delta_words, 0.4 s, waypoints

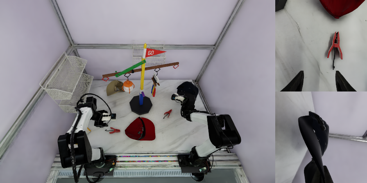R 408 738 569, 37 30 88, 9 -95 28, 4. L -211 781 362, 36 92 13, 1 14 -99, 56. Camera 885, 1 77 64, 100 -1 0

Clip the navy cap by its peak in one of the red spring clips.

R right 0 tipaway 0 close 4 L right 10 down 16 near 24 tipnear 6 cw 3 tipright 2 open 1
